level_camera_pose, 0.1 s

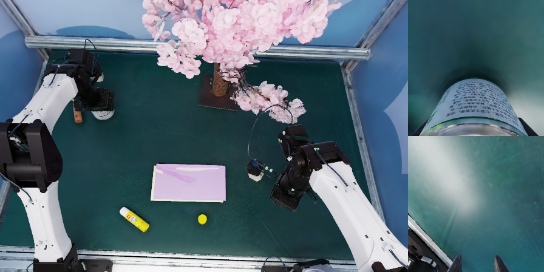R 217 732 153, -6 99 -12, 55 13 82, 31. L -332 809 472, -1 98 20, 100 0 2, 73. Camera 843, 2 91 41, 100 -2 0
R554683288494599488555513582031 L417702368499598520600500502073

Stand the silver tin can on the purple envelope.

R554683288494599488555513582030 L425692362500597523600499501062
